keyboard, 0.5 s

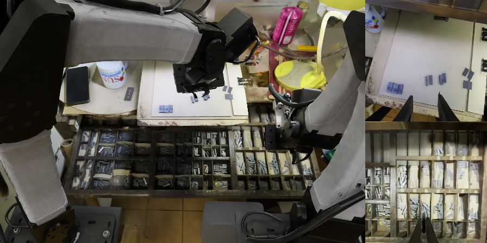R 249 648 371, -2 88 47, 100 3 0, 4. L 17 459 422, -9 82 56, 98 -1 18, 30. Camera 556, -1 83 55, 100 2 0

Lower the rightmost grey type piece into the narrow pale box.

R> f47 s2 x4 L> d26 f37 w13 i1 q1 x1
